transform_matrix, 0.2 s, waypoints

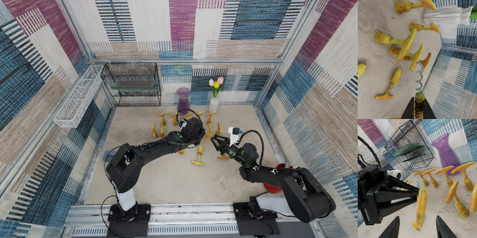R 314 -130 193, 72 69 -2, 57 -61 -55, 43. L 359 -73 184, 59 -55 -59, 43 -40 81, 10. Camera -113 60 883, 63 0 -78, -1 -100 -1
right matrix: 0.391 0.571 0.722 0.314 -0.386 -0.611 0.692 -0.130 0.835 -0.549 -0.019 0.193; gripper: 0.043
left matrix: 0.679 0.430 0.595 0.359 0.734 -0.399 -0.550 -0.073 0.001 0.810 -0.586 0.184; gripper: 0.010

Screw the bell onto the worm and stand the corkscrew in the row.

right matrix: 0.392 0.568 0.724 0.314 -0.380 -0.616 0.690 -0.130 0.838 -0.545 -0.026 0.193; gripper: 0.044
left matrix: 0.671 0.420 0.611 0.361 0.741 -0.377 -0.555 -0.075 -0.002 0.825 -0.565 0.190; gripper: 0.000
